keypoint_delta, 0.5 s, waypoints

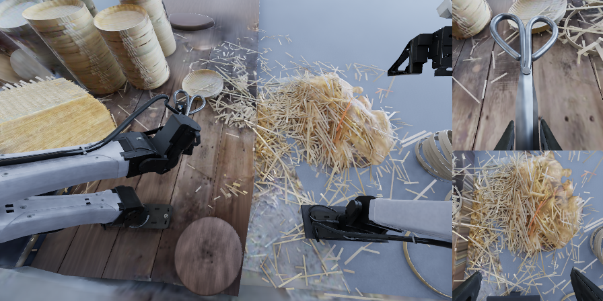R 395 252 323, 4 86 50, 100 -1 -7, 92. L -162 471 325, -7 61 79, 97 23 -10, 25. Camera 573, -3 88 48, 100 3 0

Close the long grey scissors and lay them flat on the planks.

R500500500500500500500500500 L500549484483489505530510494
